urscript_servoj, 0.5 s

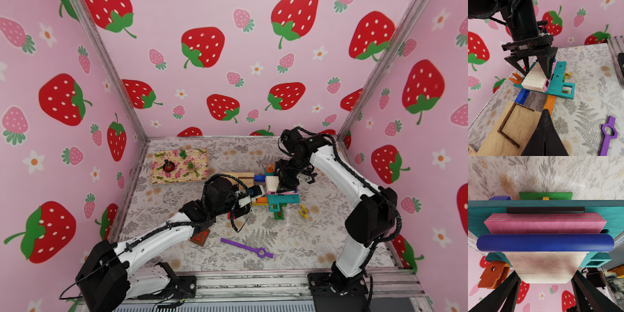R joints 24 105 100 -77 -18 115, 319 -109 191, 0 35 -94, -100 2 0, 72. L joints -46 72 47 -1 15 27, 244 -9 225, 41 -81 -42, -90 -30 -30, 0. Camera -107 71 893, 63 -1 -78, -2 -100 0
servoj([0.4142, 1.8277, 1.7475, -1.3438, -0.3206, 2.0155]) # right
rq_move(63) # right
servoj([-0.8017, 1.2542, 0.8156, -0.0130, 0.2671, 0.4717]) # left
rq_move(255) # left

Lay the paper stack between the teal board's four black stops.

servoj([0.4104, 1.8269, 1.7385, -1.3377, -0.3279, 2.0127]) # right
rq_move(16) # right
